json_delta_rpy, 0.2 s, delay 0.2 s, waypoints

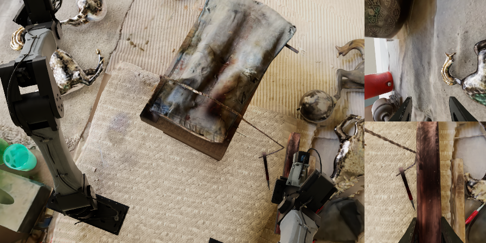R 250 -271 127, 46 5 -89, 14 -99 2, 31. L 435 590 196, 28 74 -61, 2 -65 -76, 49. Camera 24 -43 1229, 25 9 -96, 35 -94 0

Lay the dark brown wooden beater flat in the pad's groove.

{"right": {"position": {"x": 58.1, "y": 52.2, "z": 98.2}, "rotation": {"roll": -0.4, "pitch": -5.7, "yaw": -3.8}, "grip": 0.00}, "left": {"position": {"x": 0.1, "y": 0.0, "z": 0.6}, "rotation": {"roll": -0.2, "pitch": 0.1, "yaw": -0.6}, "grip": 0.55}}
